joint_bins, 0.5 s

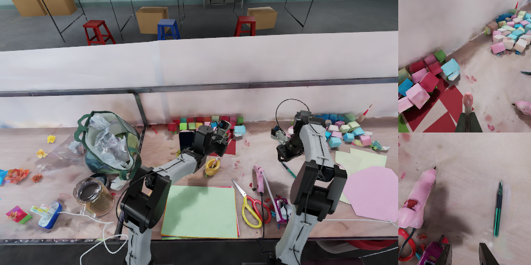R joints -18 117 108 -75 -7 -43, 403 -343 145, 14 7 -99, 42 -91 -1, 30. L joints -30 114 79 13 15 7, 484 -100 189, 65 -67 -36, -72 -69 -2, 6. Camera -78 12 860, 67 1 -74, -1 -100 -2

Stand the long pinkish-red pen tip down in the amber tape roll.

128 128 128 128 128 128 84 126 133 131 123 126 132 0
